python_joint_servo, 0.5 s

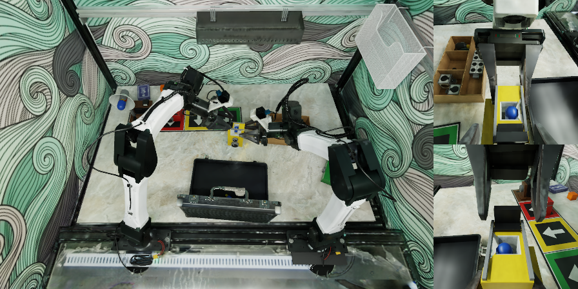R joints 14 102 56 12 -65 -30, 365 -55 166, 12 97 -23, 99 -13 -1, 34. L joints -21 120 110 -58 58 64, 378 2 205, -14 -86 -48, -99 15 2, 46. Camera -136 26 888, 52 2 -85, 1 -100 -2
right.servo_j([0.244, 1.777, 0.985, 0.214, -1.134, -0.528])
right.gripper.move(0.034)
left.servo_j([-0.375, 2.095, 1.912, -1.011, 1.016, 1.125])
left.gripper.move(0.046)

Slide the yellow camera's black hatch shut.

right.gripper.move(0.018)
left.servo_j([-0.382, 2.080, 1.895, -0.995, 1.006, 1.116])
left.gripper.move(0.047)
